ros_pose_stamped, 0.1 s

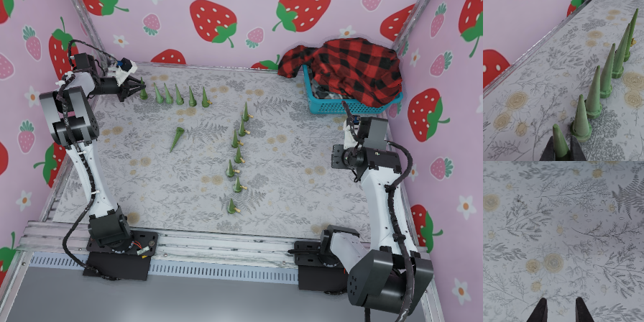R 259 -327 156, 56 0 -83, -1 -100 0, 22. L 550 355 92, 51 -75 -42, -85 -52 -11, 12. Camera -186 -38 876, 49 1 -87, 6 -100 2
right_pose: {position: {x: 0.2587, y: -0.3273, z: 0.1556}, orientation: {x: 0.956, y: -0.002, z: 0.293, w: 0.002}}
right_gripper: {position: 0.0221}
left_pose: {position: {x: 0.5501, y: 0.3553, z: 0.0925}, orientation: {x: 0.721, y: -0.438, z: 0.488, w: 0.223}}
left_gripper: {position: 0.0118}

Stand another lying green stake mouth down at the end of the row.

right_pose: {position: {x: 0.2587, y: -0.3273, z: 0.1555}, orientation: {x: 0.956, y: -0.002, z: 0.293, w: 0.002}}
right_gripper: {position: 0.0228}
left_pose: {position: {x: 0.5572, y: 0.3622, z: 0.0896}, orientation: {x: 0.705, y: -0.404, z: 0.530, w: 0.243}}
left_gripper: {position: 0.0000}
